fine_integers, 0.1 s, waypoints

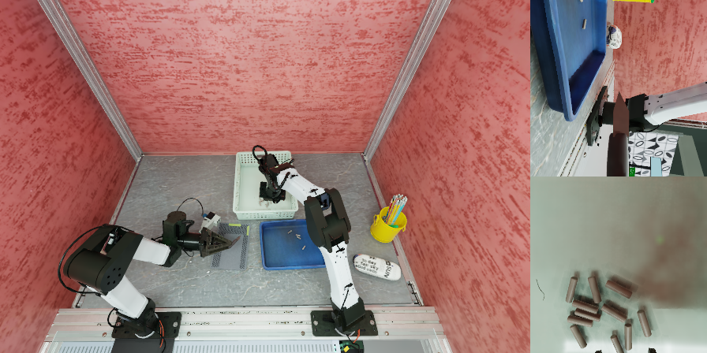R 449 -81 46, 25 14 -96, -5 -99 -16, 24. L 219 65 103, -5 -99 -13, 1 -14 99, 10. Camera -133 -58 888, 64 -1 -77, -1 -100 0
44869,-8076,4611,-29652,982,-3777,2384,21864,6473,10327,17056,-233,-495,951

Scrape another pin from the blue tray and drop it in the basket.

44559,-9131,7008,-29597,1224,-4080,2396,21795,6468,10315,17093,-269,-551,0
